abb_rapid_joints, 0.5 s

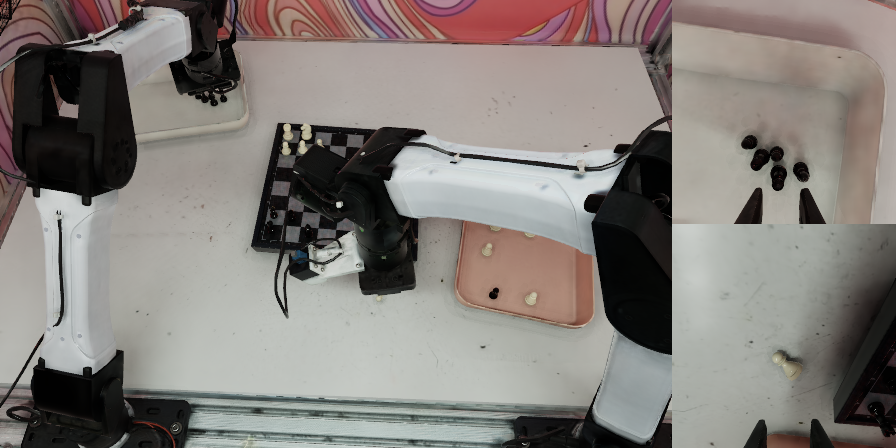R joints 57 107 79 -65 7 -40, 195 -42 66, 7 -11 -99, 99 13 6, 24. L joints -9 132 109 -38 -14 -27, 560 263 60, 49 18 -86, 37 -93 1, 19. Camera -126 1 708, 53 4 -85, 5 -100 -1
T_ROB_R: MoveAbsJ [57.4,107.0,78.7,-65.0,7.3,-40.1], vmax, fine, tool0;
T_ROB_R: g_MoveTo 23.7;
T_ROB_L: MoveAbsJ [-9.0,132.4,109.5,-38.5,-14.4,-26.7], vmax, fine, tool0;
T_ROB_L: g_MoveTo 19.0;

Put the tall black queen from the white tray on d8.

T_ROB_R: MoveAbsJ [61.3,106.2,78.4,-64.6,16.6,-61.7], vmax, fine, tool0;
T_ROB_R: g_MoveTo 23.8;
T_ROB_L: MoveAbsJ [-9.0,132.6,109.6,-38.5,-14.4,-26.8], vmax, fine, tool0;
T_ROB_L: g_MoveTo 18.2;
